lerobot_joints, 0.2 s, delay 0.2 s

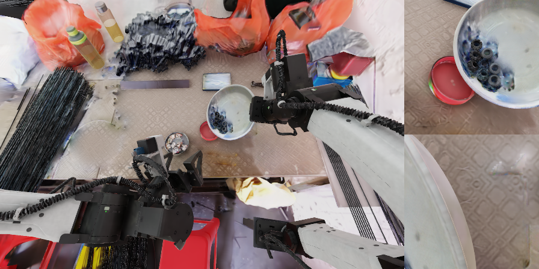R joints 18 85 61 -38 -6 17, 339 -176 128, 43 24 -87, 9 -97 -22, 7. L joints -87 78 48 -28 -60 -83, 161 19 173, 88 -22 -43, -1 -89 45, 94. Camera 42 -73 593, 40 11 -91, 13 -99 -6
{"right_j1.pos": 17.8, "right_j2.pos": 84.6, "right_j3.pos": 61.3, "right_j4.pos": -37.7, "right_j5.pos": -5.6, "right_j6.pos": 17.0, "right_grip.pos": 7, "left_j1.pos": -86.7, "left_j2.pos": 77.9, "left_j3.pos": 48.2, "left_j4.pos": -27.7, "left_j5.pos": -59.6, "left_j6.pos": -83.5, "left_grip.pos": 100}

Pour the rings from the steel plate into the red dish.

{"right_j1.pos": 18.8, "right_j2.pos": 83.1, "right_j3.pos": 61.9, "right_j4.pos": -32.9, "right_j5.pos": -2.5, "right_j6.pos": 17.7, "right_grip.pos": 0, "left_j1.pos": -86.7, "left_j2.pos": 77.9, "left_j3.pos": 48.2, "left_j4.pos": -27.8, "left_j5.pos": -59.6, "left_j6.pos": -83.5, "left_grip.pos": 100}
